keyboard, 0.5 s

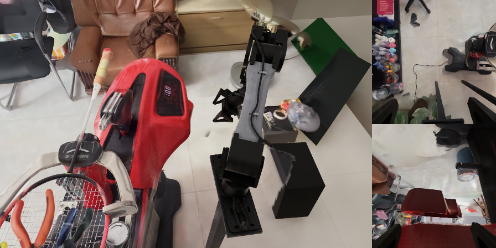R 128 743 669, -65 75 9, -7 6 -100, 91. L -90 268 -285, -44 90 -3, -10 -1 100, 92. Camera 1508, 0 78 63, 100 0 0

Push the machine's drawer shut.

esc
